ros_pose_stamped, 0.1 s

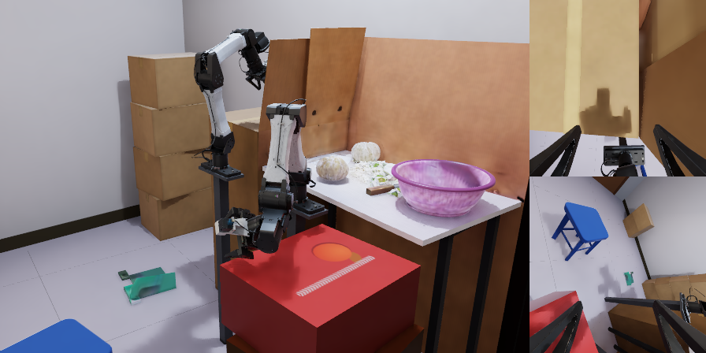R -333 -304 8, -42 76 -49, 30 63 72, 95. L 270 273 314, 47 -2 -88, 1 -100 2, 95. Camera -991 -1301 598, 59 74 -32, 78 -62 0
right_pose: {position: {x: -0.3327, y: -0.3036, z: 0.0085}, orientation: {x: -0.043, y: -0.862, z: -0.428, w: 0.267}}
right_gripper: {position: 0.0945}
left_pose: {position: {x: 0.2702, y: 0.2728, z: 0.3144}, orientation: {x: 0.970, y: 0.005, z: 0.243, w: 0.010}}
left_gripper: {position: 0.0946}

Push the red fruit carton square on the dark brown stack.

right_pose: {position: {x: -0.2768, y: -0.2476, z: 0.0317}, orientation: {x: -0.136, y: -0.840, z: -0.463, w: 0.247}}
right_gripper: {position: 0.0946}
